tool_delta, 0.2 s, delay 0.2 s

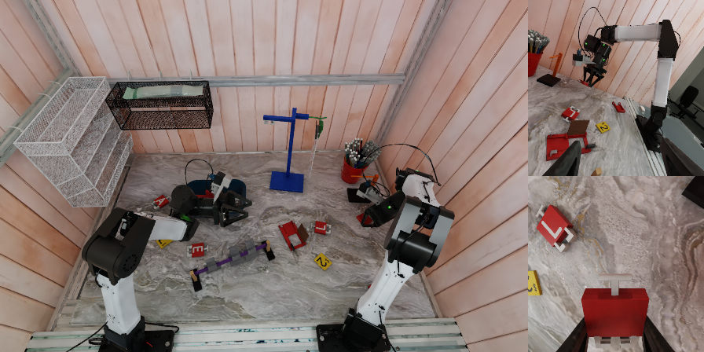R 364 814 465, -36 93 6, 81 28 52, 45. L -55 679 433, 99 -6 -8, -10 -50 -86, 71. Camera 893, 0 77 64, 100 0 0

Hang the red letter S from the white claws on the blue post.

R531423489520521491495 L510513503504501484501
